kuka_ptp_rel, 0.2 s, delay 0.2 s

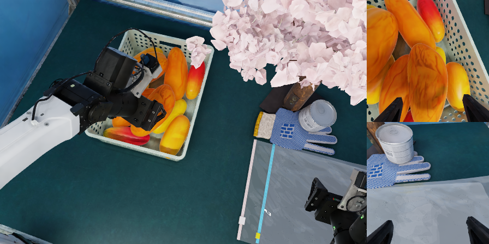R joints -1 86 26 24 -2 0, 371 -309 59, 81 1 -59, 1 -100 -1, 92. L joints -13 100 73 -33 10 0, 412 178 120, 44 -28 -85, -31 -94 15, 79. Camera 161 6 762, 35 11 -93, 31 -95 0

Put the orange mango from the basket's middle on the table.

L: PTP_REL {A1 -0.58, A2 1.74, A3 -1.23, A4 3.04, A5 -0.53, A6 -0.84}
L: GRIP(78.7)
